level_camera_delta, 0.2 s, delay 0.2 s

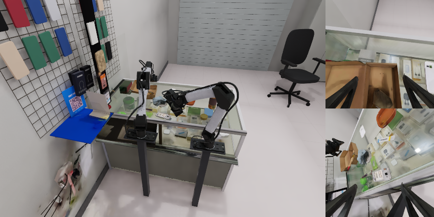R 77 715 1015, -7 68 73, 56 63 -54, 91. L -120 732 1493, 4 74 67, 100 1 -7, 91. Camera 845, 0 58 81, 100 0 0

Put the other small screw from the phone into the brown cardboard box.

R500500500500500500501 L500480499504500500501
